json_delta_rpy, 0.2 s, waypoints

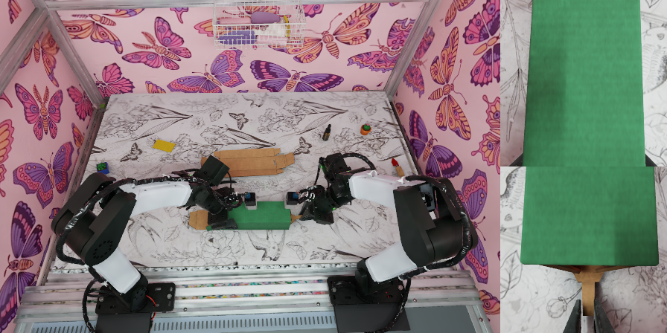R 212 -163 25, 0 51 -86, 100 -2 -1, 10. L 218 42 33, 0 -51 -86, -100 3 -2, 67. Camera -156 9 877, 54 -2 -84, -4 -100 0

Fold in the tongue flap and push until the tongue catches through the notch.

{"right": {"position": {"x": 2.2, "y": 5.2, "z": 7.4}, "rotation": {"roll": -13.6, "pitch": -0.2, "yaw": -1.3}, "grip": 0.04}, "left": {"grip": 0.68}}
